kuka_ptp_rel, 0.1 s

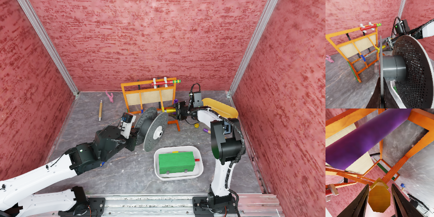R joints 9 111 74 -7 -45 91, 463 -111 134, 39 77 -50, -70 -10 -71, 46. L joints -56 60 52 -16 -21 -12, 246 47 277, 76 -51 -40, -54 -84 5, 3. Camera -131 -60 883, 63 -1 -77, -1 -100 0

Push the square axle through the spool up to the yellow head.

R: PTP_REL {A1 0.00, A2 0.00, A3 0.00, A4 0.05, A5 0.00, A6 0.03}
R: GRIP(42.6)
L: GRIP(0.0)
